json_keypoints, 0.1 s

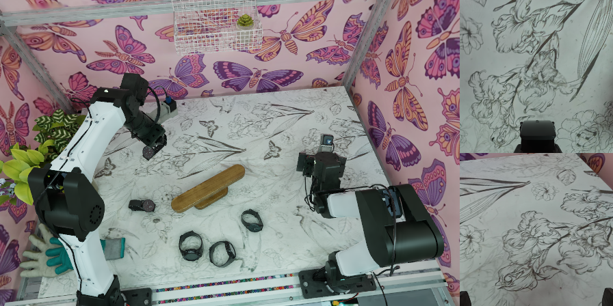R 367 -341 86, 86 -29 -42, -29 -95 6, 92. L 429 164 169, 21 -21 -95, -74 -67 -1, 19. Camera -87 -17 865, 54 -4 -84, -10 -99 -2
{"right": {"points": [263.5, -306.5, 136.7, 383.1, -287.5, 82.8, 350.6, -394.8, 90.1]}, "left": {"points": [403.8, 189.8, 283.1, 414.5, 151.4, 168.3, 443.3, 177.5, 168.8]}}

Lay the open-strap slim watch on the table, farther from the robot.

{"right": {"points": [263.5, -306.5, 136.8, 383.2, -287.6, 83.0, 350.6, -394.9, 90.2]}, "left": {"points": [443.3, 225.0, 259.9, 457.2, 190.0, 144.6, 480.7, 216.9, 144.8]}}
